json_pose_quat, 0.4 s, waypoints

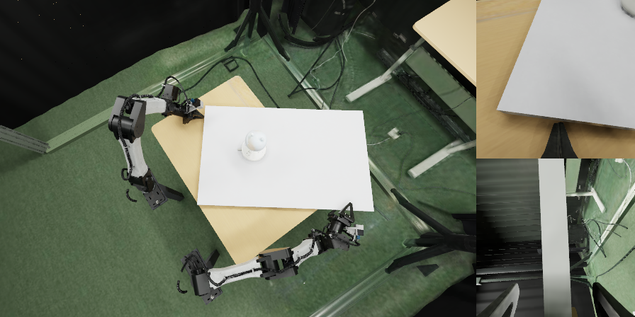R 697 -355 12, 91 41 -6, -7 0 -100, 76. L 388 394 13, 67 -47 -57, -50 -86 12, 0. Camera 266 -119 1051, 14 21 -97, 83 -56 0
{"right": {"position": [0.697, -0.355, 0.012], "rotation": [0.582, -0.606, 0.402, -0.363], "gripper": 0.076}, "left": {"position": [0.388, 0.394, 0.013], "rotation": [0.169, 0.863, -0.203, 0.430], "gripper": 0.000}}

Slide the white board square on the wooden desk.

{"right": {"position": [0.704, -0.360, 0.014], "rotation": [0.575, -0.596, 0.410, -0.381], "gripper": 0.055}, "left": {"position": [0.402, 0.408, 0.011], "rotation": [0.132, 0.864, -0.217, 0.435]}}
